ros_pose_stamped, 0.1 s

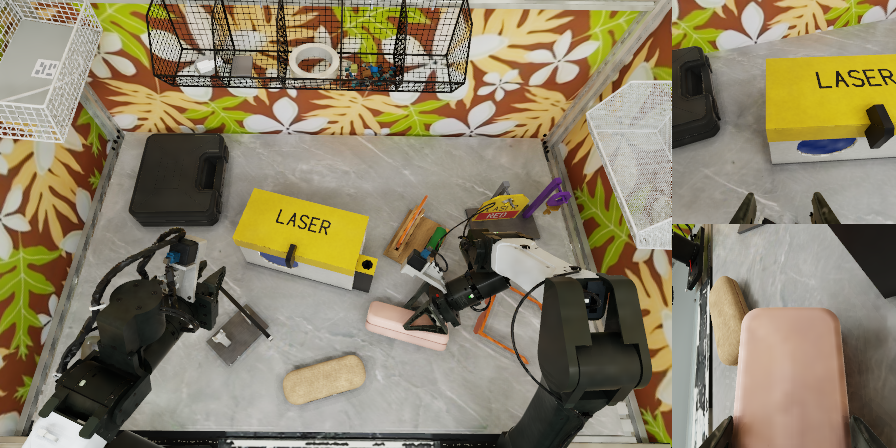R 260 -156 57, -29 79 -54, 70 -21 -68, 67. L 297 199 208, 83 -27 -49, -31 -95 0, 32. Camera 66 -2 834, 46 -1 -89, 1 -100 1
right_pose: {position: {x: 0.2604, y: -0.1565, z: 0.0568}, orientation: {x: -0.774, y: -0.412, z: -0.069, w: 0.476}}
right_gripper: {position: 0.0665}
left_pose: {position: {x: 0.2971, y: 0.1986, z: 0.2079}, orientation: {x: 0.851, y: -0.137, z: 0.501, w: 0.080}}
left_gripper: {position: 0.0321}

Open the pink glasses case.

right_pose: {position: {x: 0.2577, y: -0.1565, z: 0.0601}, orientation: {x: -0.774, y: -0.401, z: -0.062, w: 0.486}}
right_gripper: {position: 0.0625}
left_pose: {position: {x: 0.2972, y: 0.1987, z: 0.2077}, orientation: {x: 0.851, y: -0.137, z: 0.500, w: 0.079}}
